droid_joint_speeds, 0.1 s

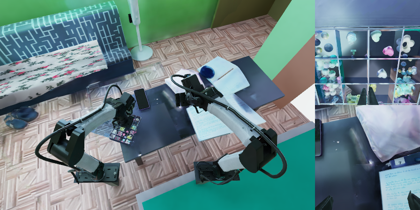R joints 31 83 74 -49 13 18, 332 -149 205, 56 10 -82, 17 -99 0, 92. L joints -29 89 58 -53 0 -9, 247 178 67, 9 -3 -100, -33 -94 0, 2. Camera -140 1 926, 51 0 -86, -1 -100 0

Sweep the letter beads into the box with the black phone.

[0.29, 0.35, 0.05, 0.29, 0.16, 0.19, 0.00, 0.42, -0.10, -0.11, 0.00, 0.00, -0.03, 1.00]
